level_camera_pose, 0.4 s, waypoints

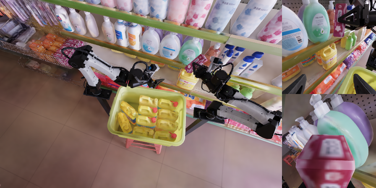R 340 651 545, -37 5 93, 80 53 29, 41. L 113 685 490, 89 16 43, 43 4 -90, 79. Camera 1077, 0 89 46, 100 0 0
R585663386463505593580553529041 L528671373589516543543504410079

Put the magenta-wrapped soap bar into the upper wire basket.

R572663387458503591570565530000 L528671373589516543543504410080
